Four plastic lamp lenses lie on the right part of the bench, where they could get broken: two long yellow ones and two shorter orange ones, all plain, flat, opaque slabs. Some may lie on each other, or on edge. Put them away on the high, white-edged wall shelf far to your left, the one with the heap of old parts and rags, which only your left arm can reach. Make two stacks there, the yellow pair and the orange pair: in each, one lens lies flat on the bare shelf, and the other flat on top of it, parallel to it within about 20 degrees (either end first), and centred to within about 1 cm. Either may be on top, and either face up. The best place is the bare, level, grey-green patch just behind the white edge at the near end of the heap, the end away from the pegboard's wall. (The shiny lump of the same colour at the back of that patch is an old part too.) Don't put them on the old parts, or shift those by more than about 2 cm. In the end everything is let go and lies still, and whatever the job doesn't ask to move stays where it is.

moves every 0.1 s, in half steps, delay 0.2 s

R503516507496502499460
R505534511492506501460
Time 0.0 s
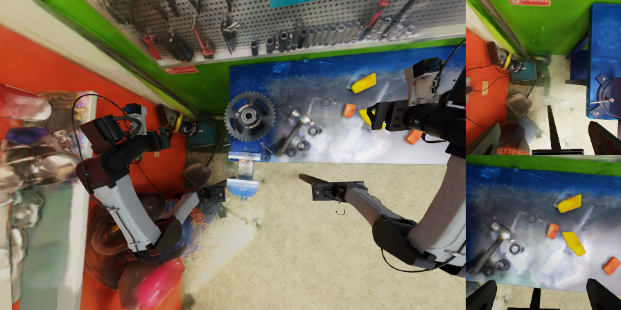C579 R583637284498588547600498508092 L410635277499587549600500502092

R509558520486510502479
R512574526482516501500
R512580528480518501500
R514582526478520501500
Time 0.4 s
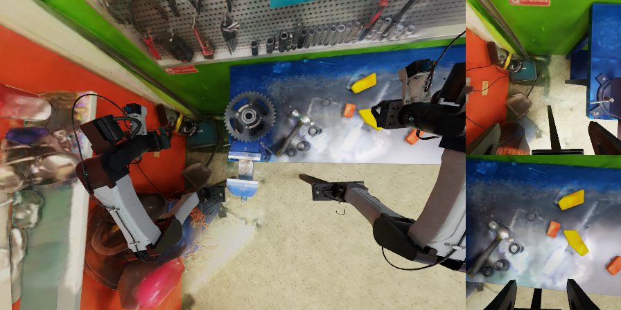C579 R583643285498591542600500506052 L410635277499587549600500502092

R512580526478520501500
R514580528480520499500
R512582528480520499500
R512582526478520499500
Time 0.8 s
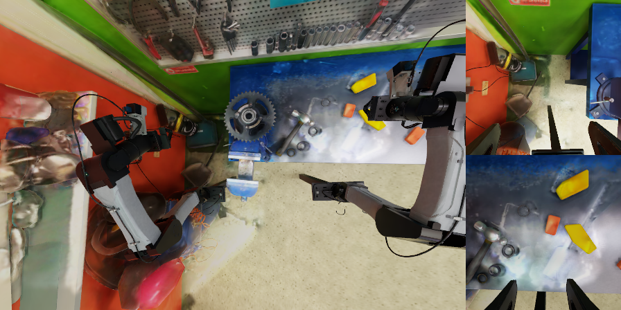C579 R585655289499595532600502499051 L410635277499587549600500502092

R512582526478520499500
R512582526478518499500
R512582526478518499500
R513578524480518499500
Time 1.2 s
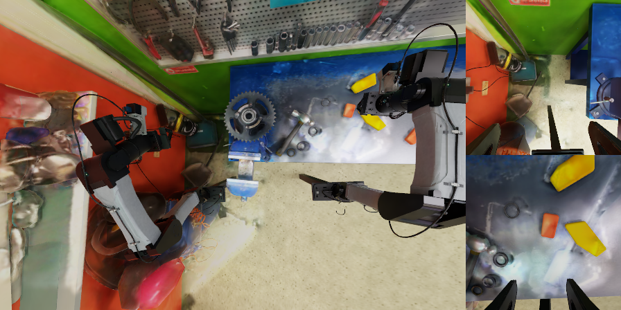C579 R587671295500598518599502489051 L410635277499587549600500502092

R511570522482518497500
R512554518486516496500
R510544518490514497500
R510534518492510497500
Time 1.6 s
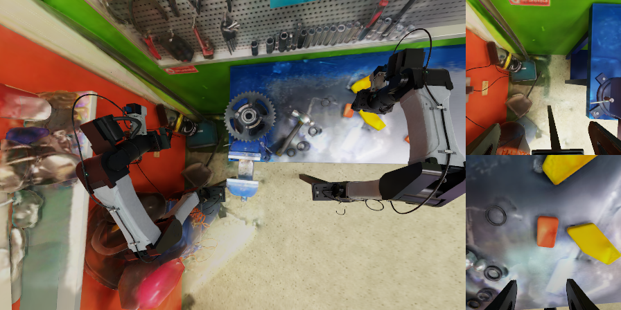C579 R588684298500600506598501481051 L410635277499587549600500502092

R510526518494508497500
R510520518497508495500
R509512521501508496500
R511508524501508496500
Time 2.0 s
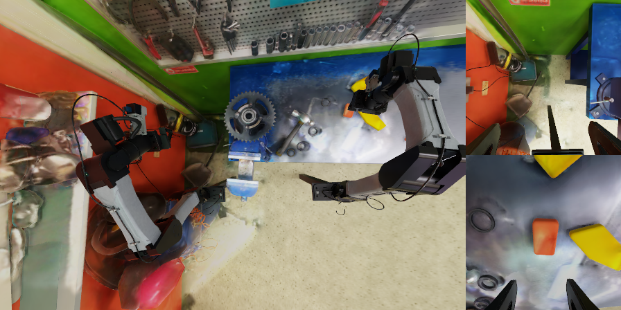C579 R589691299500600499597500477051 L410635277499587549600500502092

R511508524501506496500
R511508524501506496500
R509506521503506496500
R509500521505504495500
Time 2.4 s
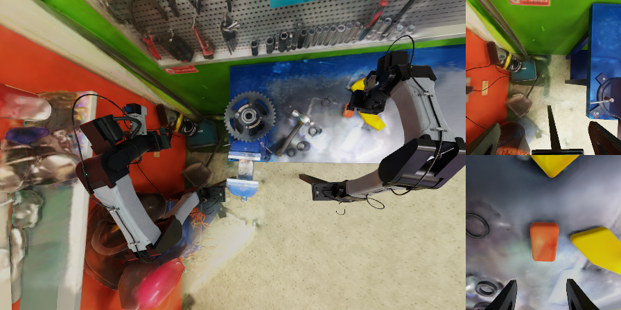C579 R589694299500600496597499475051 L410635277499587549600500502092

R509494521505504495500
R510494518505504495500
R510494518505504497500
R508494517505504497500
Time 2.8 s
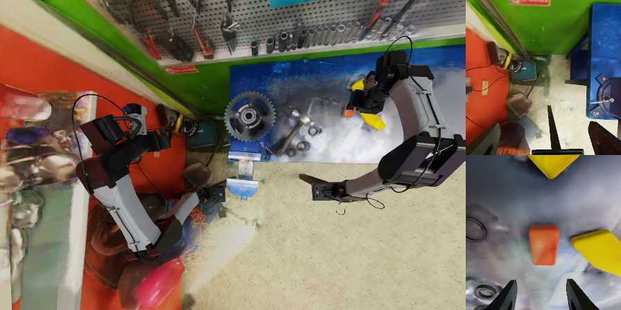C579 R589695300500600496597499474051 L410635277499587549600500502092

R508494517505502497500
R506494515
R505496509
R503498505
hold
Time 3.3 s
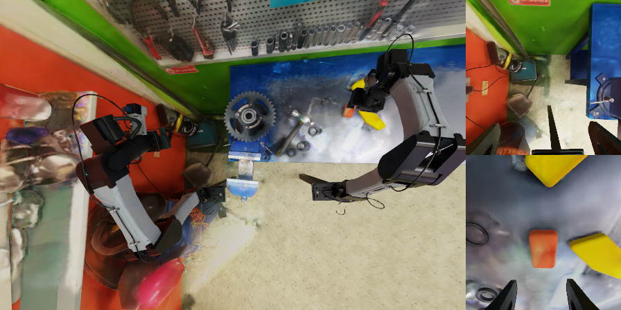C579 R590695302501600497596498474051 L410635277499587549600500502092

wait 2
R502522502
R502540502
R501552494
R497554477490500501500
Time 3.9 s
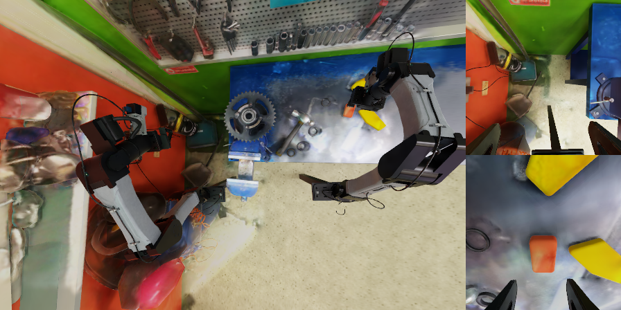C579 R590695304502600501596498473051 L410635277499587549600500502092

R497544475490500501500
R497538477490500501500
R497534477492500501500
R497536477492500501500
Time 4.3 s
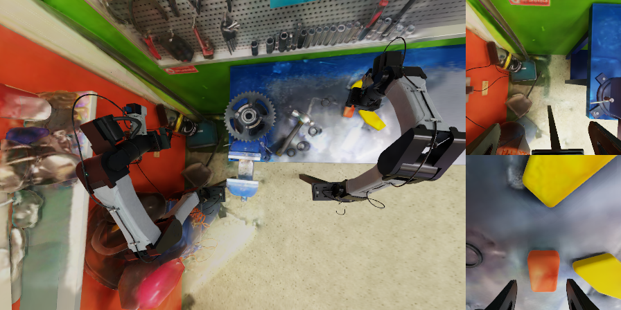C579 R591701305502600501596498473051 L410635277499587549600500502092

R497534475492500501500
R497534475492500501500
R495534475492500503500
R495530475492500503500
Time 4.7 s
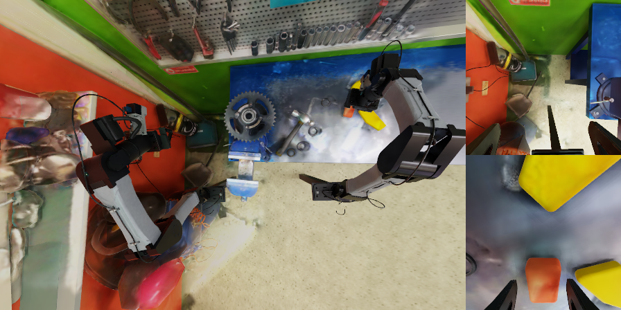C579 R591704306503600501596498473051 L410635277499587549600500502092

R495524475492500503500
R495518477492500503500
R495516477492500501500
R495516477492500501500
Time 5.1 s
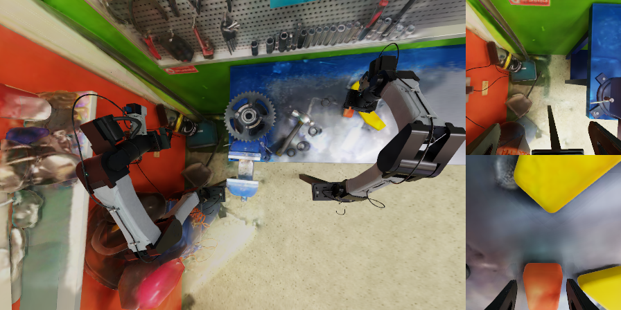C579 R591706305503600501596498473051 L410635277499587549600500502092

R497514481494500501500
R497506490
R499502496
hold
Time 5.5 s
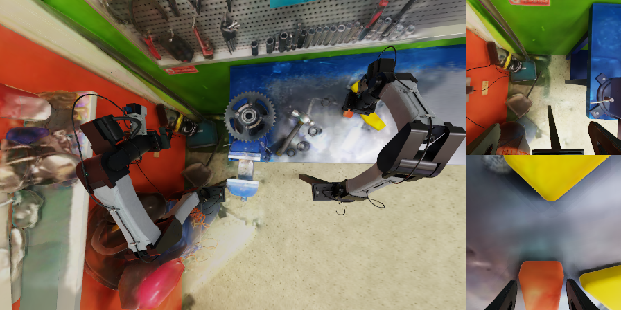C579 R590708303502600498596497473051 L410635277499587549600500502092

hold
R500500498500500500471
R500500498500500500471
R500500500500500500486
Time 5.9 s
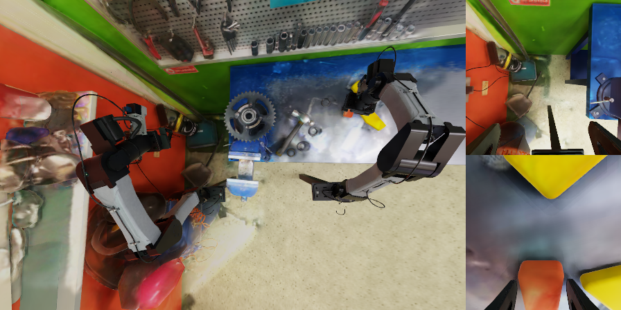C579 R590708303502600498596497473044 L410635277499587549600500502092

R500500500500500500487
R500500500500500500487
R500500500500500500487
R497480495500498502490 L501494504507492497494
R493458493 L503486507513486496494
R485432494505494505490 L507476511521476493500
R479404503515492506490 L509466509528472490500
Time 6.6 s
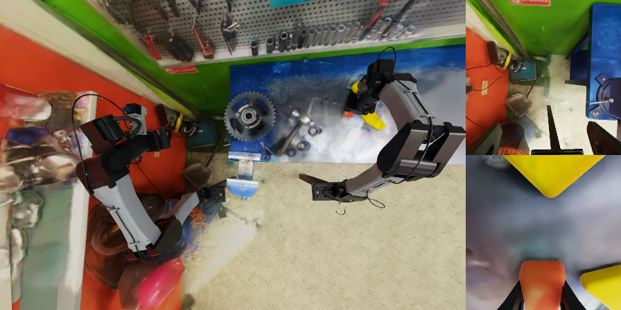C579 R590708303502600497596497473036 L410636277499587549600500502089

R481400520522492505490 L508466503526474489500
R468392526529486510490 L508466501524472487500
R452394524530480514490 L509468505526470486500
R451408517526480516490 L507472505524474487500
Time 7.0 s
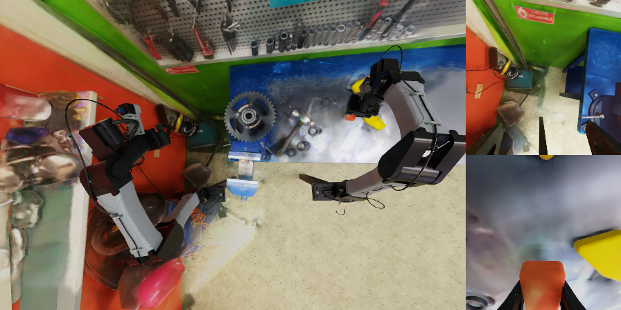C579 R589700298501600494596498474036 L411631279496581559599494514087

R441408520530476518490 L506468501525474483500
R433408519531472521490 L506464503527472482500
R439416516528474518490 L508468501524476485500
R433414515529472520490 L508466499525476481500
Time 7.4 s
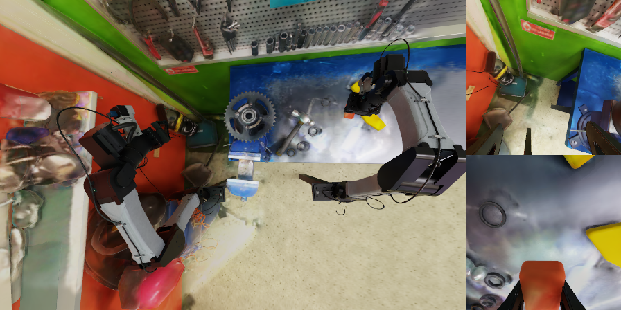C579 R583691298495600501598505481036 L411627280494573568595484525087

R427412514531472525490 L508462499527474478500
R438420513527474520490 L506468499523478481500
R432414511529472522490 L509466495525478479500
R426410510531470525490 L508462497530476476500
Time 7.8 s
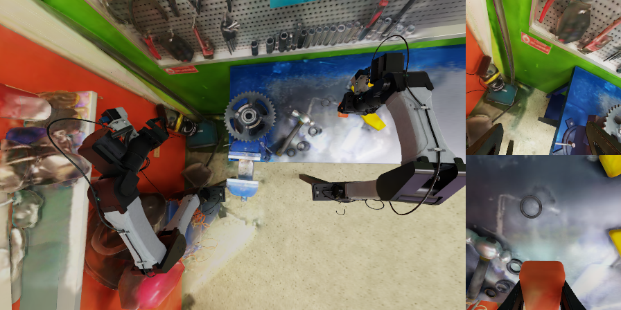C579 R574684297486599507599515493036 L412621281492564576590472533087

R436418509529474522490 L507468497523480479500
R430412508531474523490 L505466493523480477500
R426408508531472525490 L507462495528480474500
R434416507529474522490 L505468495523484479500
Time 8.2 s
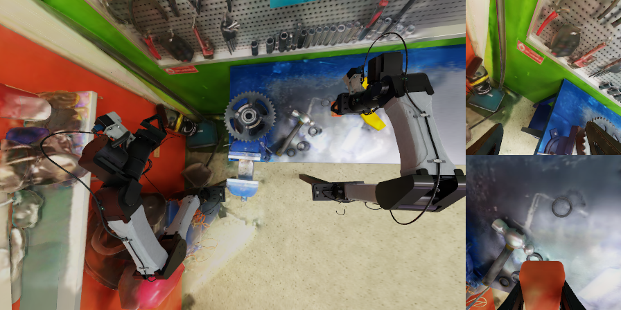C579 R566678297476596512597523505036 L413616281491555583583458537087

R430410506531472525490 L505466491524484475500
R425406502533470525490 L507462491528484472500
R435414503529474522490 L507470493523486477500
R431408502531472525490 L508466489524486473500
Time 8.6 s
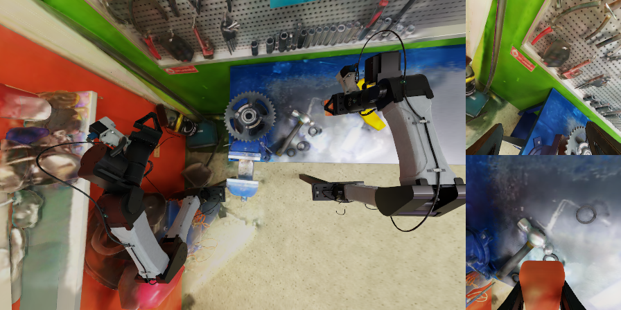C579 R557672297467593516594531516036 L414611280490545589574444537087

R425402504535470527490 L508462489527486469500
R435412503531474525490 L505468491522488475500
R430404498533472525490 L506468487522488473500
R426400498533470527490 L506464487527488469500
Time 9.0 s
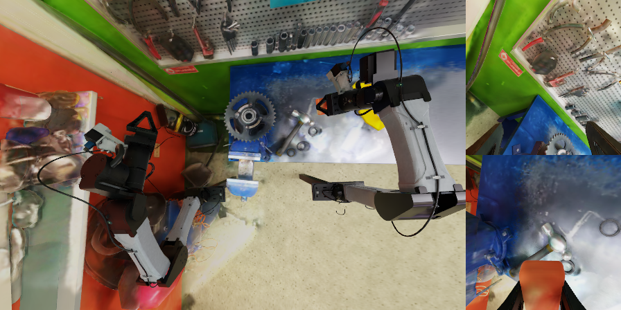C579 R548665297457588519588537529036 L415606279490535593564430533087

R434408497531474525490 L504470486522490473500
R432402494533472527490 L506468485522492471500
R426398492532470529490 L508462483527492467500
R436406493531474525490 L508468487522494473500
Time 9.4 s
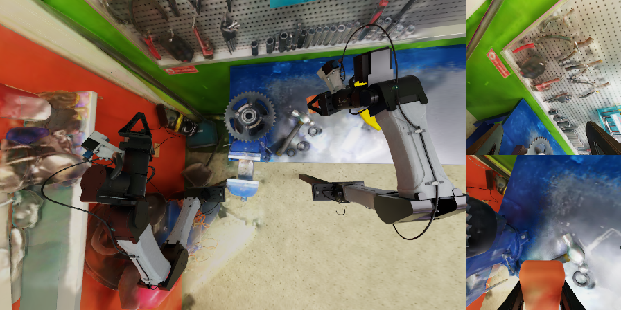C579 R540659297447582521581542541036 L416601276490525596552419527087

R433402489531472527490 L512476490519496468500
R429400488532470529490 L519472495521500465500
R437404489531472525490 L517476494518500470500
R434404485529470526490 L528482500515506468500
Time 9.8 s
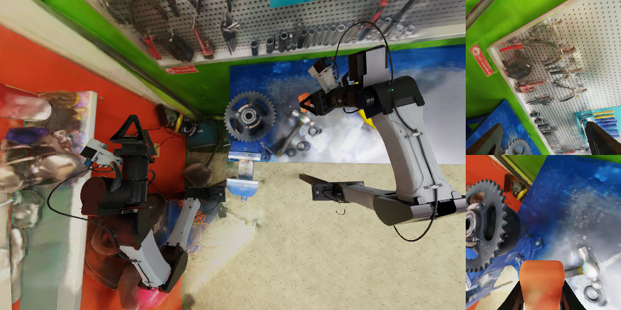C579 R531652297438575522573545552036 L418596274491515599539409517087

R430402484530468529490 L543486508513512463500
R435410485527472526490 L541490510510512469500
R432412482527470526490 L547496513506514471500
R428412484526468528490 L554500518504516472500
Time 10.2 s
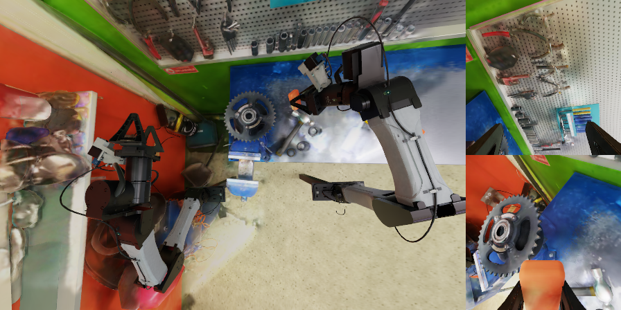C579 R522643296429567522562545565036 L423594275499508600524403508087

R434418485525470526490 L548504517501514476500
R432420482523468525490 L552510519499514478500
R428416484525468526490 L558506516499516476500
R436422483523470523490 L551504513501514480500
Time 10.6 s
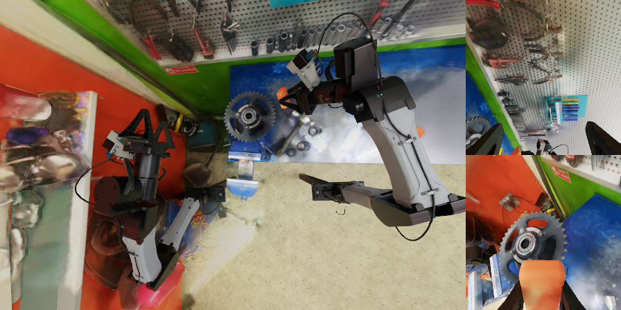C579 R513635296420557519549544575036 L432595278509506599512401505087

R434420479523468525490 L551506511499514480500
R430414480524466528490 L557508508497514479500
R438420479523470525490 L552506505499514482500
R437420475523468525490 L554508506497514479500
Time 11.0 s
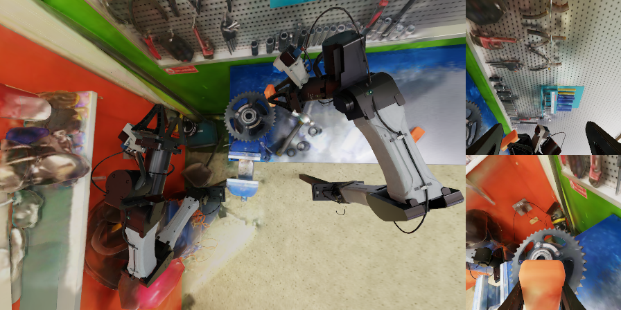C579 R503628296413548514536541584036 L441596281520505598502400505087

R435416475525466526490 L558506502497514479500
R441422475523468523490 L553504499497514481500
R443426474521470523490 L549508499496512483500
R449428475521472523490 L547506497496512483500
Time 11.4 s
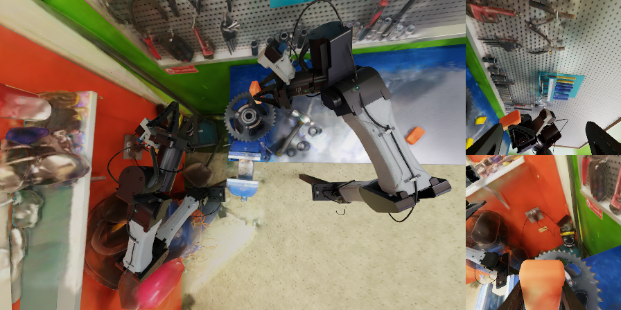C579 R492620295408538506521536591036 L451598282530505595493400508087

R451428475521472523490 L545506494496512483500
R461438474518476519490 L535504497496508485500
R469444475516478516490 L529500494498506488500
R473448476516480516490 L525498493499506490500
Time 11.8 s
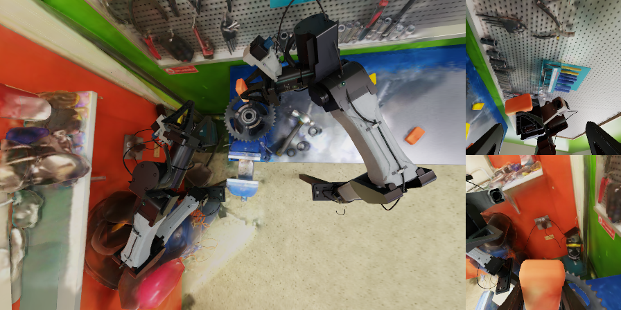C579 R484614295405530499509530595036 L460601282538507592488402512087

R477450477516482516490 L523500495499504492500
R481454477514482514490 L519500497499504492500
R483456477512484512490 L517500496499504492500
R483458477512484512490 L517500496499504492500
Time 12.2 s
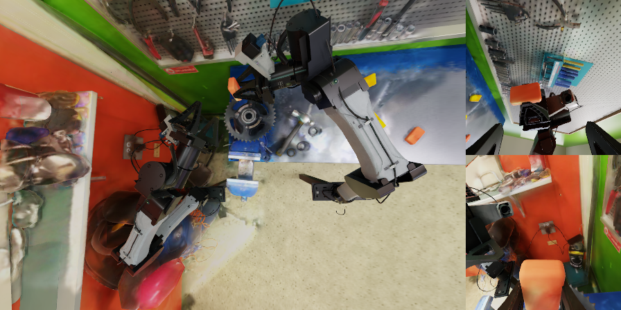C579 R480610294404526495502526596036 L464601282542506591484402514087

R483460475510484512490 L519498495501504494500
R485462476511486510490 L517500496501504494500
R491466479509488509490 L508498497
R495470479509490507490 L504498499
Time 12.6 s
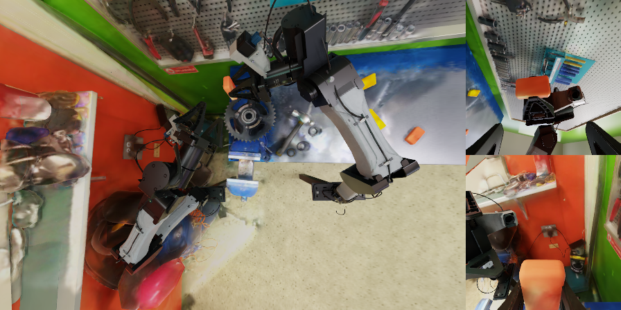C579 R477608294403523492498524597036 L467602281544506590481403516087

R499472480509490507490 L504496499
R499472480509490507490 L502496498
R499472480507490507490 L502496498
R499472482507492507490 L502496498
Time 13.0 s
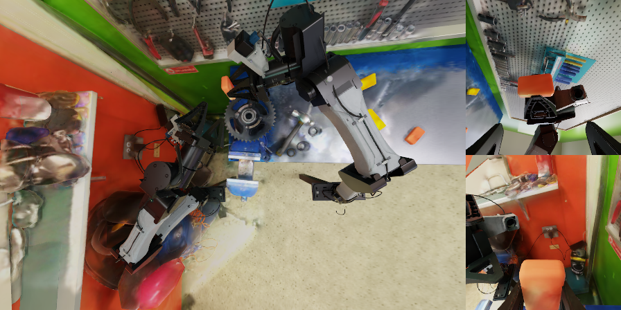C579 R477607294403523491496523597036 L468602281545506589481403516087

R498478484507492505490
R500488488504496503490
R501492494
hold
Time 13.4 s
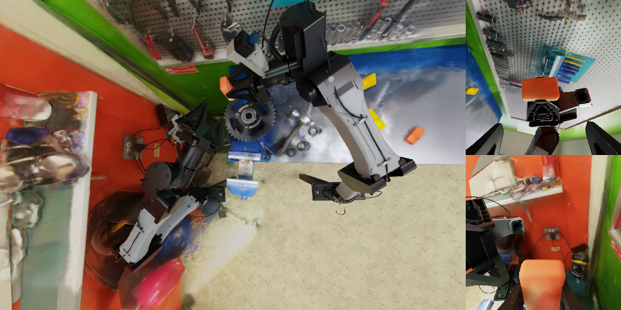C579 R476605292403521488493521598036 L468602281545505589480403516087

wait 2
L509504525
L518508545
L522516556497502504500
L517516553
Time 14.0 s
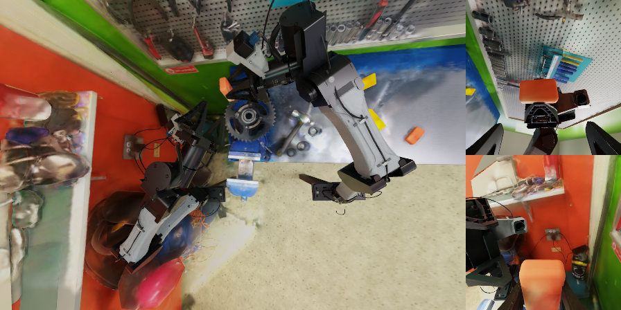C579 R476604291403520488492520598036 L468601282545503589479403514087

L513506538
L509484525504504499500
L507478523506504499500
L509478523504504499500
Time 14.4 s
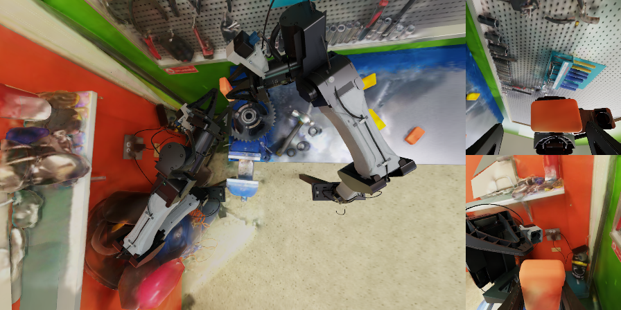C579 R476604291403520488492520598036 L472607291543508590481403518087

L507474521506504499500
L506470517506504499500
L506472517506504499500
L505472519506504499500
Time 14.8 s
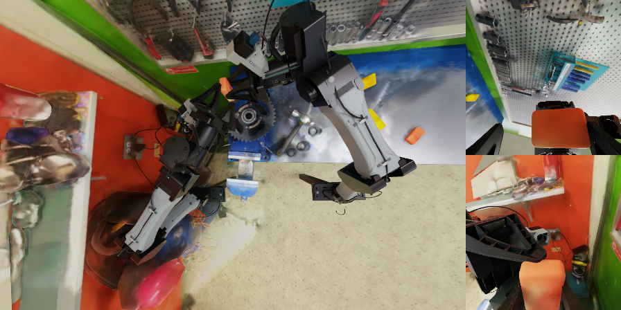C579 R476604291403520488492520598036 L474608294544508590481403518087

L504472517506502499500
L500470512506502499500
L497470508506502499500
L497470506506502499500
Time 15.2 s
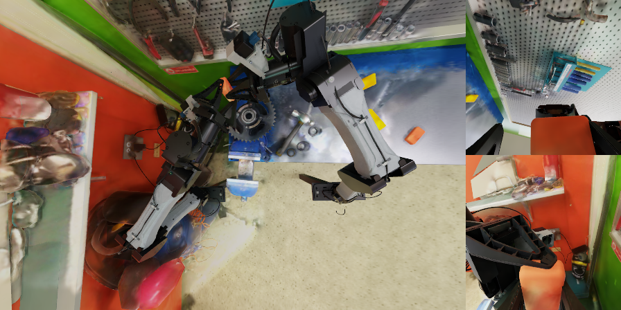C579 R476604292403520488492520598036 L476608296544508589481403518087

L497470504506502499500
L497470504506502499500
L498476502
L498486502
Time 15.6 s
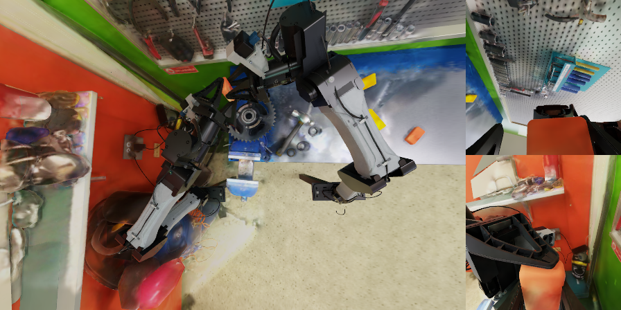C579 R476604292403520488492520598036 L476607297544507589481403517087

L500496500
hold
hold
hold
